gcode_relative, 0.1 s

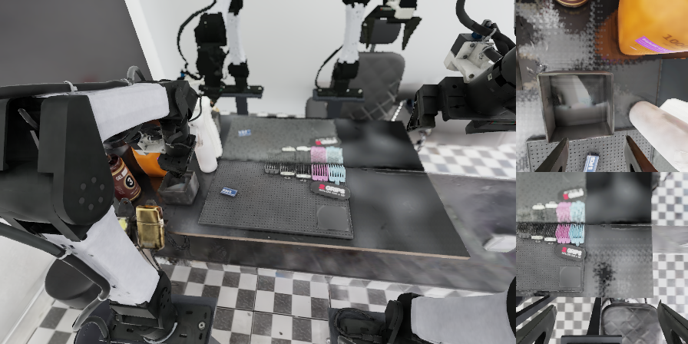R 275 -277 307, 47 -1 -88, -2 -100 0, 92. L 342 268 114, 19 27 -95, 98 -5 18, 49. Camera -79 -4 559, 68 10 -73, 9 -99 -5

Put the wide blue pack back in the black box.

T1 G91 G1 X0.0 Y0.0 Z0.0 A0.0 B0.0 C0.0 S91.8
T2 G91 G1 X0.9 Y-13.7 Z-1.2 A0.0 B0.1 C-2.1 S49.8
